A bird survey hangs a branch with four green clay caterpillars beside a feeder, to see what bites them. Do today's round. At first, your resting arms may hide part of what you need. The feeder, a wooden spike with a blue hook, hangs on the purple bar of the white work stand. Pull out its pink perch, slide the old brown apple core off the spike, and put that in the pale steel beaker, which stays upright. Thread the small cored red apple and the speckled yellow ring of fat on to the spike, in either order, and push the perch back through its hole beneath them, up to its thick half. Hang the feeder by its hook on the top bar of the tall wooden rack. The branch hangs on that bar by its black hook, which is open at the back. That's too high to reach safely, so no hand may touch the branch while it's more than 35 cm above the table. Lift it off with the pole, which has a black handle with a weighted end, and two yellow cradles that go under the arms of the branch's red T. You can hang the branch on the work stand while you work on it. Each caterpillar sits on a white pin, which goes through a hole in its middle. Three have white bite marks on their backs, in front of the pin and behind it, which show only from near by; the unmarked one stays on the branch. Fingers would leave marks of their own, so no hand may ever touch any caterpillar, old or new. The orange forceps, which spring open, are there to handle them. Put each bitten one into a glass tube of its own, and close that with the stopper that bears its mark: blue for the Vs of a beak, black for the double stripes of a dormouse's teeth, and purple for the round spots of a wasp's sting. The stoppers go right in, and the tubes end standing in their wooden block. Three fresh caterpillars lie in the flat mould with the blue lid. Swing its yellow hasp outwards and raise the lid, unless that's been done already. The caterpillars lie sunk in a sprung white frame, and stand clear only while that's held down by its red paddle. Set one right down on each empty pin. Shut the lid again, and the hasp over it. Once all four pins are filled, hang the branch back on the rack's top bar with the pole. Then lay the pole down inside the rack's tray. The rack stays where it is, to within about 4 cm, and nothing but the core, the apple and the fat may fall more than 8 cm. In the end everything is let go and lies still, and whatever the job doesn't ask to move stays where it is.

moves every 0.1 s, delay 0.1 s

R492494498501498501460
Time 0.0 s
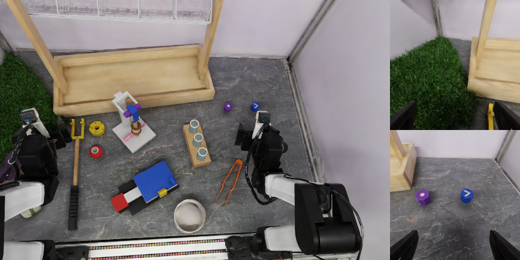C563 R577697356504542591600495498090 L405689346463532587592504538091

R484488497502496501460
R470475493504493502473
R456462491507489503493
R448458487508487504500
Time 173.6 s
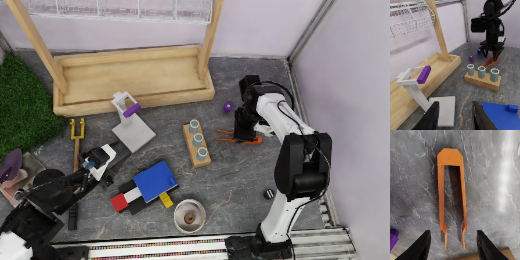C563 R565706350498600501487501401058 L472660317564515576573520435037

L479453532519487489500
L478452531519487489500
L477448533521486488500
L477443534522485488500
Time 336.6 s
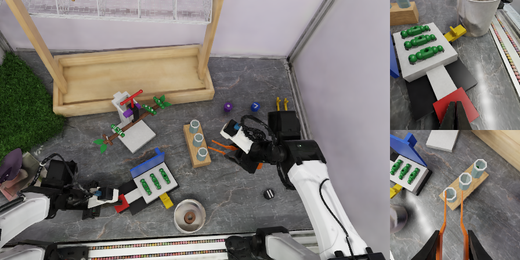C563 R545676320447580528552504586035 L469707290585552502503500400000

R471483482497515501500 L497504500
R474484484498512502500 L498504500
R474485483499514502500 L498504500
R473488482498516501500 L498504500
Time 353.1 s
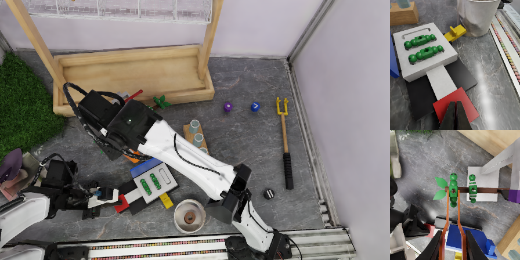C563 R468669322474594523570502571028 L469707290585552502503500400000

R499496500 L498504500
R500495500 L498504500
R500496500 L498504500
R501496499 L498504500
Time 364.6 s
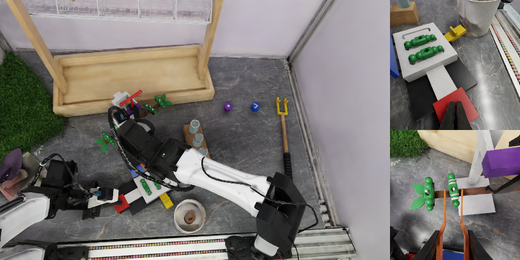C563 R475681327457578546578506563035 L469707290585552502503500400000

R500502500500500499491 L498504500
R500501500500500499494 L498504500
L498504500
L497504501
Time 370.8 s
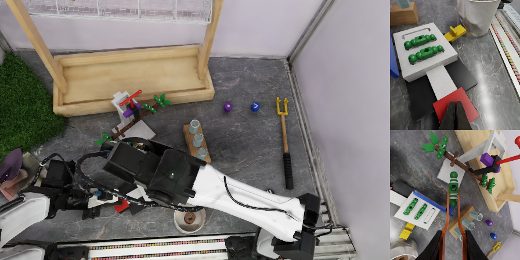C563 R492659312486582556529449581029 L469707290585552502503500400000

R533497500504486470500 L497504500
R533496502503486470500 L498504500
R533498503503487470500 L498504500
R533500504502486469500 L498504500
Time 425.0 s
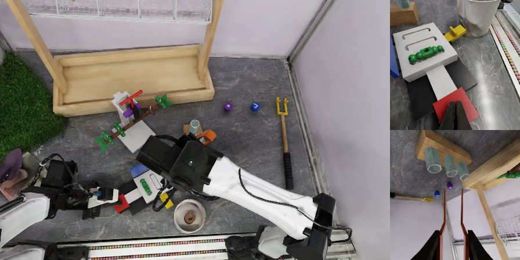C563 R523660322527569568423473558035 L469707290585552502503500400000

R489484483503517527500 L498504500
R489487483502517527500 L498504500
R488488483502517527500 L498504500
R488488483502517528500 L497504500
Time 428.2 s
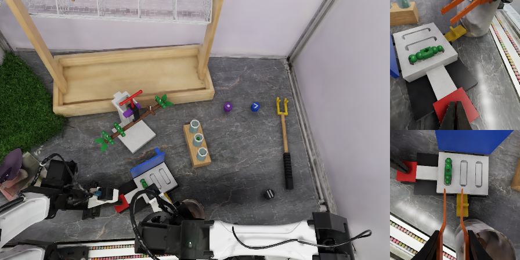C563 R502691281476586545583494556035 L469707290585552502503500400000

R484504506497505509500 L498504500
R487505507497503506500 L498504500
R490506507498502504500 L498504500
R491507509498502503500 L497504500
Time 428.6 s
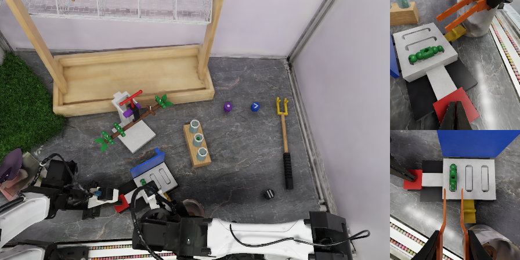C563 R499692282473586544584499554035 L469707290585552502503500400000

R492507509 L498504500
R492507509499501501500 L498504500
R493505506 L498504500
R493503504 L498504500
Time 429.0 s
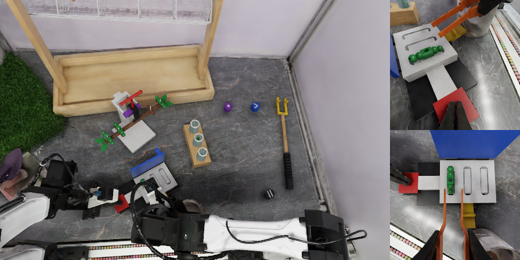C563 R499695284475586544585498553035 L469707290585552502503500400000

R493500503499500503500 L498504500
R493500503499500503500 L497504500
R493500503499500503500 L497504501
R493500503499500503500 L498504500
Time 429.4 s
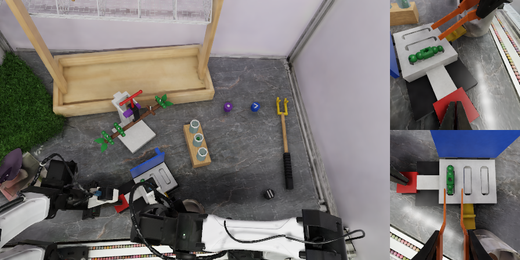C563 R499695284475586544585498553035 L469707290585552502503500400000

R494500503499500503500 L498504500
R496500501 L498504500
R497500500 L497504500
L498504500
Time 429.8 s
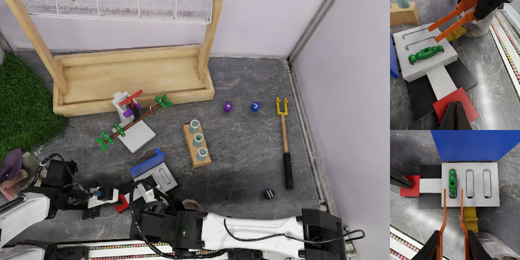C563 R497695285473586543585500553035 L469707290585552502503500400000

L498504500
L498504500
L498504500
L497504500
R497503504 L497504500
R493505507501500501500 L498504500
R493508510 L498504500
R495508510500500501500 L498504500
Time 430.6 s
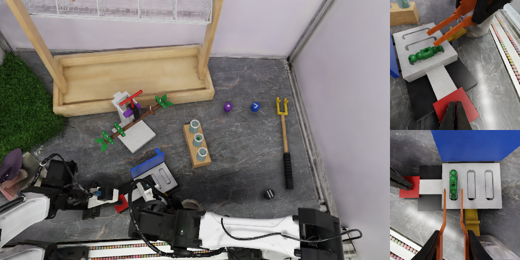C563 R496696286473586543585500553035 L469707290585552502503500400000

R497505507 L497504500
R498503504 L498504500
R498501501 L498504500
L498504500
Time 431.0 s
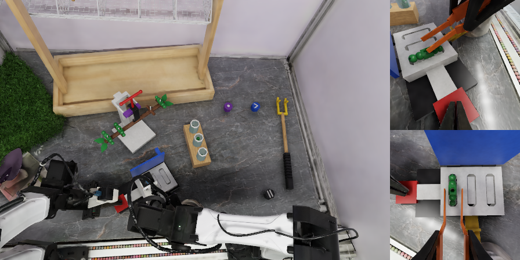C563 R495698288472586543585501553035 L469707290585552502503500400000

L498504500
R500503500 L498504500
R499506500 L497504500
R499508500 L497504501
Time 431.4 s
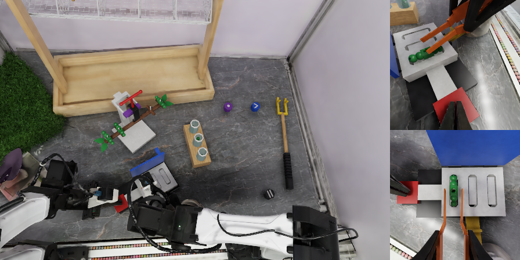C563 R495698288472586543585501553035 L469707290585552502503500400000

R499508500 L498504500
R500508500 L498504500
R500508500 L498504500
R500505500 L497504500
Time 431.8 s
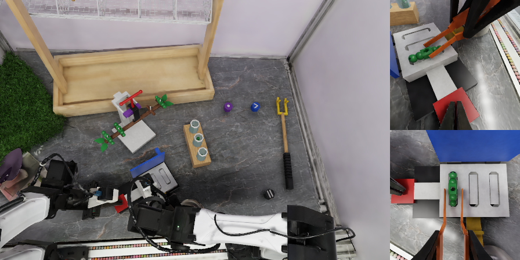C563 R495701288473586543585500553035 L469707290585552502503500400000

R499502501 L498504500
L498504500
L498504500
L498504500
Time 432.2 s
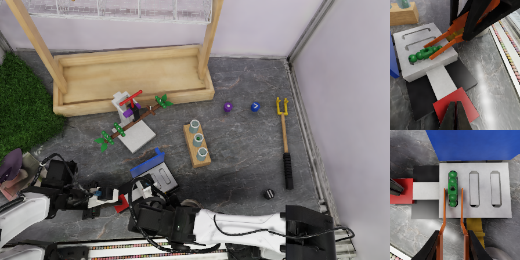C563 R495702288472586543585501553035 L469707290585552502503500400000

L498504500
R500501500500500499491 L497504500
R500501500500500499491 L497504500
R500500500500500500494 L498504500
L498504500
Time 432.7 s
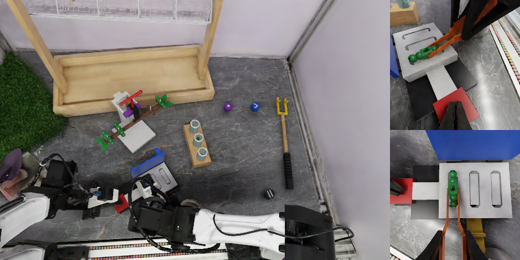C563 R495702288472586543585501553029 L469707290585552502503500400000

L498504500
L498504500
L498504500
L497504500
L497504500
L498504500
L498504500
L498504500
L497504500
L498504500
L498504500
L498504500
L497504500
L497504500
L498504500
R502496499500500499500 L498504500
R504492499500500498500 L498504500
R506488494 L498504500
R508485489499501498500 L498504500
R508484486 L498504500
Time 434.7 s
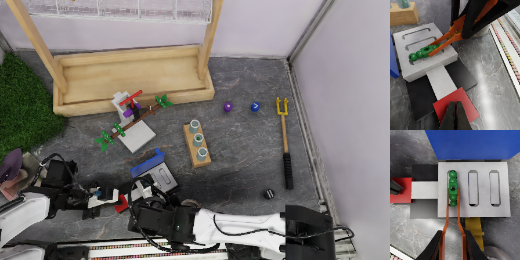C563 R497701288474587542585499553029 L469707290585552502503500400000

R507484486 L497504501
R504484488 L497504500
R503485491501502503500 L498504500
R502483491502501504500 L498504500
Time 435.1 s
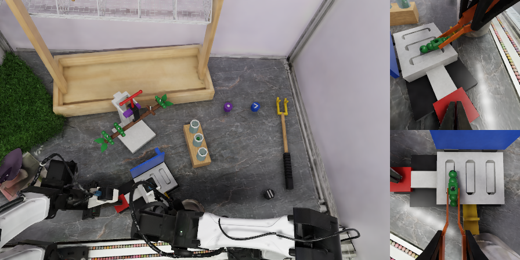C563 R499700284476588541585498553029 L469707290585552502503500400000

R501482489502501504500 L498504500
R501485492503501503500 L498504500
R502489496502501502500 L498504500
R501491500502502502500 L498504500
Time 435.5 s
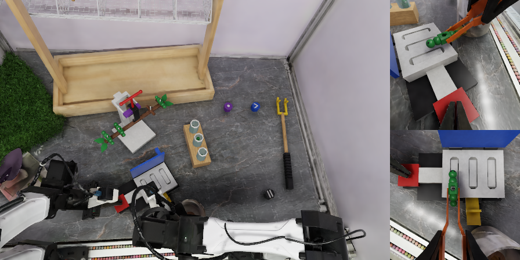C563 R499697281474587541584500554029 L469707290585552502503500400000

R501491500502502502500 L497504500
R500491500502502502500 L497504501
R500491500502501502500 L497504500
R499492500 L498504500
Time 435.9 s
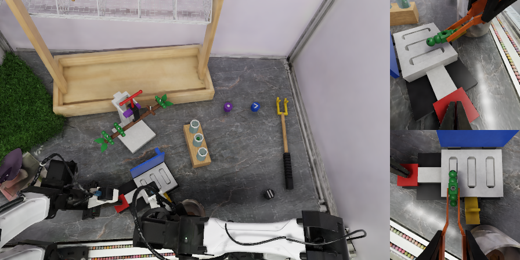C563 R500697281474587541585500553029 L469707290585552502503500400000

R499494500 L498504500
R498496500 L498504500
R498498500 L498504500
R498498500 L498504500
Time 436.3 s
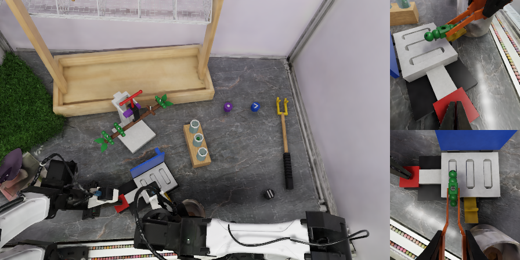C563 R500695281473586542585501553029 L469707290585552502503500400000

L498504500
L498504500
L497504500
R505493504 L497500497498499503500
R511486508 L498496493496500503500
R518475513501499501500 L498493492496500503500
R523468516501498501500 L499490493495500502500
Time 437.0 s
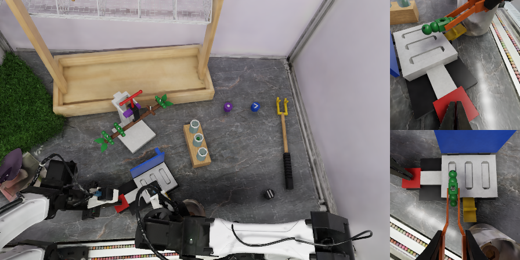C563 R501692282472586543585502553029 L468707290584554503504500400000

R525469515501497500500 L500488493495500501500
R525472515500495499500 L502482496497500499500
R525474515499494498500 L503477499499501498500
R525475516498494498500 L504473501500501497500
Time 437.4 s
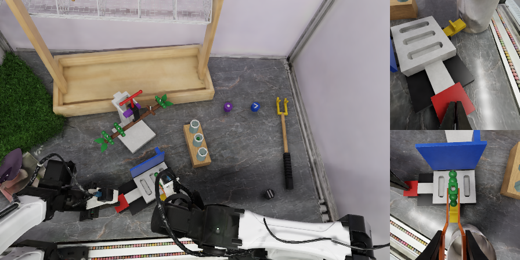C563 R508680288468583546585504552029 L467705289582558503505499400000

R523472526498493499500 L501456501500499497500
R522471535498491500500 L498440500500497497500
R515479540499490500500 L493433497499495499500
R505487538499488500500 L490438492495493500500
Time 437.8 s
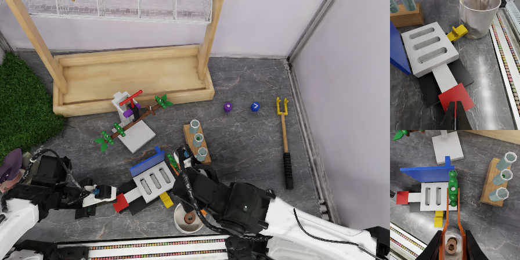C563 R516669300467582547586505551029 L465695291579561507507503400000

R497493534499486500500 L487447485491492502500
R489500537499487502500 L491452487491490502500
R483504540500488503500 L496451493493489501500
R479506542501489504500 L499452498495488501500
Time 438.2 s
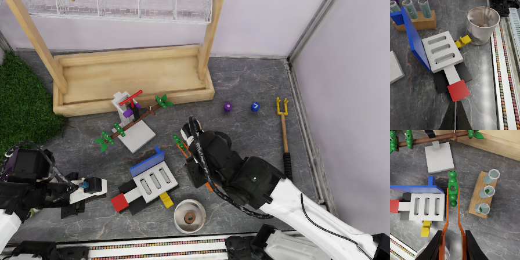C563 R519667313466583544583505555029 L461681290574566514517502401000

R476506544501489506500 L506458509496485499500
R475505546502490507500 L513464517497483498500
R475504543503491507500 L517469522499483497500
R475504536503492506500 L522473533502482495500
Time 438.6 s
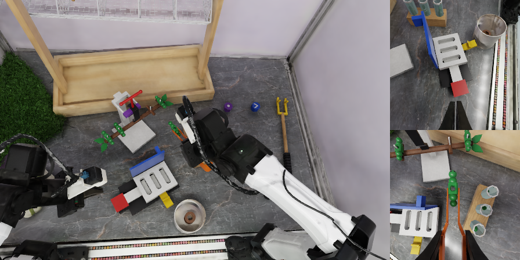C563 R515670328464583542581505559029 L461673293566572520532497405000

R476503530503493506500 L526476541504482494500
R479503526502494506500 L528478543505483492500
R483502521502495505500 L523478537506486492500
R484503519501496505500 L521479532508489491500
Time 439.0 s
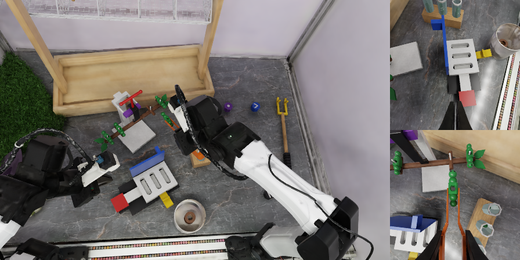C563 R511672334461582542579506561029 L466674301560575527545496411000

R484503517501496504500 L520479526509493490500
R484504517501497504500 L521484522508495490500
R486505516501497504500 L519489517506497491500
R489504512501497504500 L517491512505499492500
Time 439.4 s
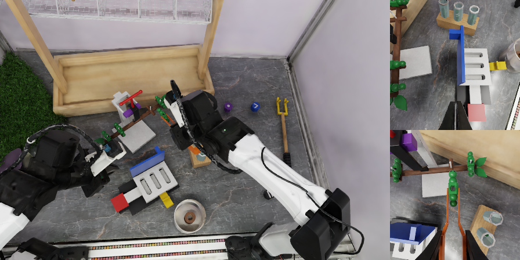C563 R507672337460582542578506562029 L469675308558573536554499416000

R491502510501497504500 L515489509505501492500
R492501508501497504500 L514489507505502492500
R492502508500497503500 L514490505505502492500
R492502508500497503500 L515490505505503492500
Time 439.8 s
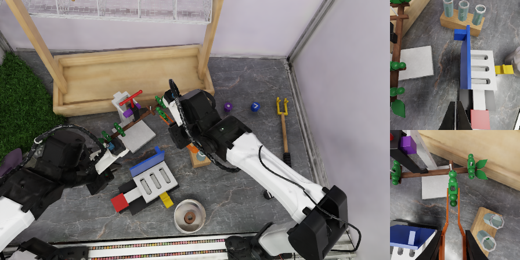C563 R507673338460581542578506562029 L469677310557573538556499417000

R493502507500497503500 L515490504505503492500
R495503505500498503500 L514486504505503492500
R496502503 L513484503505503492500
R497501501 L513482503504504492500
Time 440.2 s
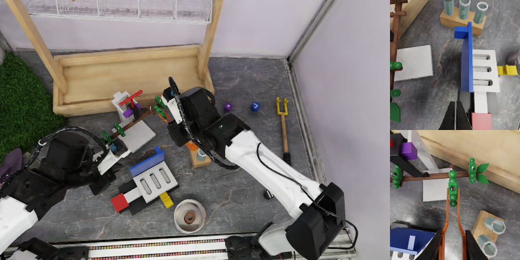C563 R505673340457580542577508563029 L470679310557573538556500417000

R499503500 L512482502504504492500
R501504499 L512483501504504492500
R501504499 L512482501504504492500
R502504499 L511483501504504493500
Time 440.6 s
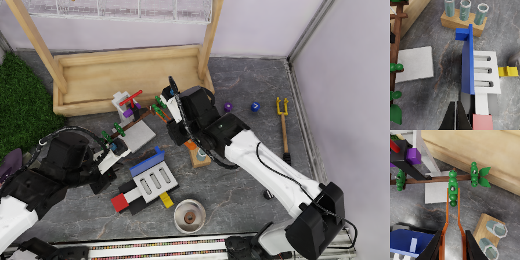C563 R504672340456579542576509564029 L471679311557572539556500417000

R502504498 L509485500503503494500
R502503499 L507488499502502495500
R502503499 L504491500502501497500
L502494501
